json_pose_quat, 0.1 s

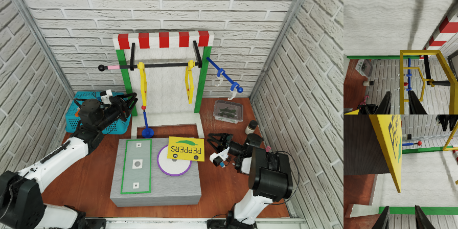R 346 -239 152, 51 86 -7, 10 2 99, 34. L 415 94 346, 76 -65 0, 1 0 100, 23. Camera -115 -57 903, 62 0 -78, 0 -100 1
{"right": {"position": [0.346, -0.239, 0.152], "rotation": [0.157, 0.221, 0.697, 0.664], "gripper": 0.034}, "left": {"position": [0.415, 0.094, 0.346], "rotation": [0.642, 0.641, 0.300, 0.294], "gripper": 0.023}}

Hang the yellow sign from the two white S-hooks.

{"right": {"position": [0.338, -0.239, 0.152], "rotation": [0.167, 0.183, 0.692, 0.678], "gripper": 0.036}, "left": {"rotation": [0.642, 0.641, 0.300, 0.295]}}
